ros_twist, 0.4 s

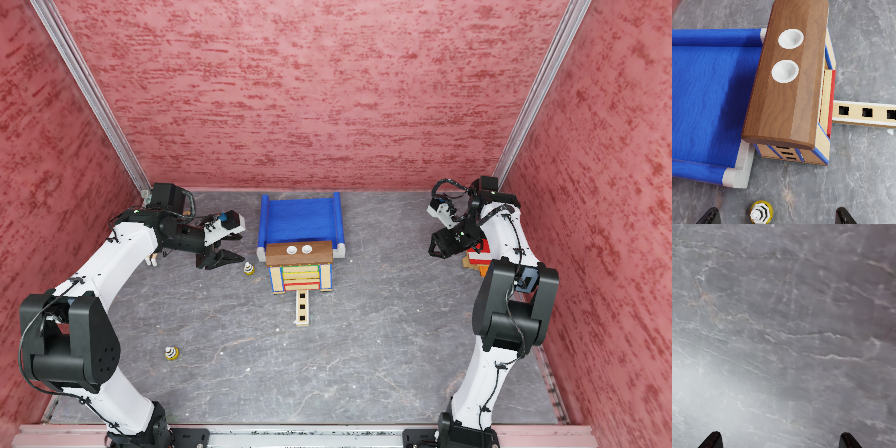R 429 -334 124, 26 29 -92, 48 -87 -14, 57. L 379 168 189, 26 -72 -65, -97 -22 -14, 56. Camera -126 -62 893, 64 0 -77, 0 -100 0

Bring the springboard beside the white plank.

right_twist: {linear: {x: -0.006, y: -0.120, z: -0.022}, angular: {x: -0.11, y: 0.08, z: -0.45}}
right_gripper: {position: 0.057}
left_twist: {linear: {x: 0.000, y: 0.000, z: 0.000}, angular: {x: 0.00, y: 0.00, z: 0.00}}
left_gripper: {position: 0.057}
